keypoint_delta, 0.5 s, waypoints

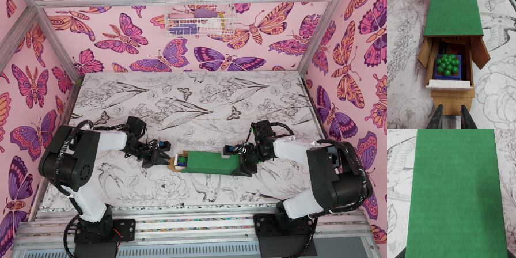R 154 847 383, -59 81 5, 7 -2 100, 67. L -104 846 402, 76 64 -4, -7 2 -100, 20. Camera 877, 0 84 54, 100 0 0

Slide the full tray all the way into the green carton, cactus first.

R500501501502501504504503495 L515502499502499504501500495
